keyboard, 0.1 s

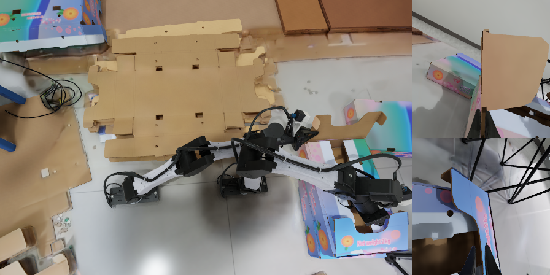R 558 751 19, 68 55 -48, -6 -61 -79, 9. L 430 798 333, 99 -9 13, 8 -45 -89, 3. Camera 1017, 3 93 36, 100 -3 0

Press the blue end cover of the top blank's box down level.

R> a2 f1 s5 i4 e3 x1 L> r2 s1 x3
